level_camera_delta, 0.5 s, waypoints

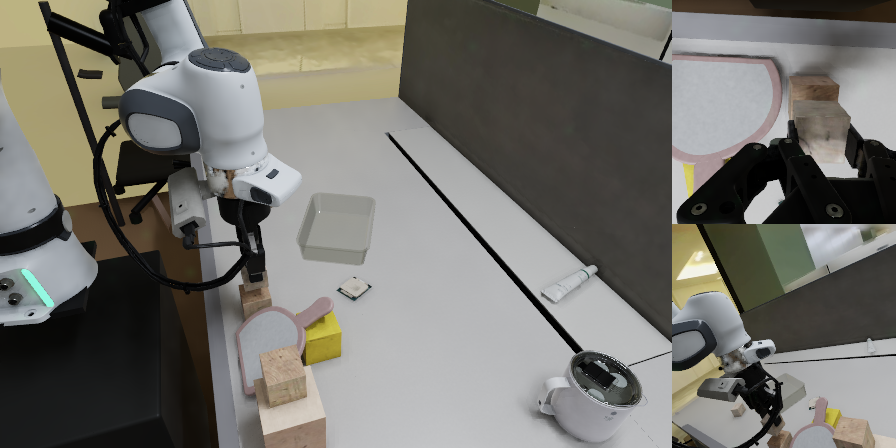R -133 496 540, -1 100 2, -31 -2 95, 40. Camera 607, 1 60 80, 100 -1 0

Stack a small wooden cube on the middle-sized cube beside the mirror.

R504521496498501499460
